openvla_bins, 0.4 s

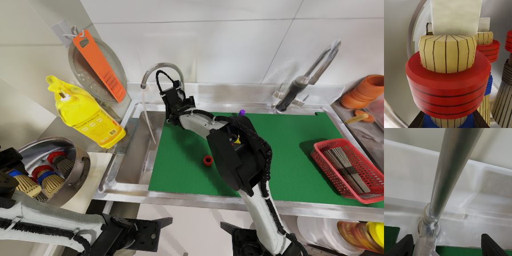R -34 -140 650, 16 -48 86, 96 -11 -25, 72. L -592 166 418, -11 73 68, 53 -53 66, 38. Camera 556, -3 -56 -83

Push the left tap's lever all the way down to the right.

129 128 129 128 129 128 195 128 127 127 129 127 128 0
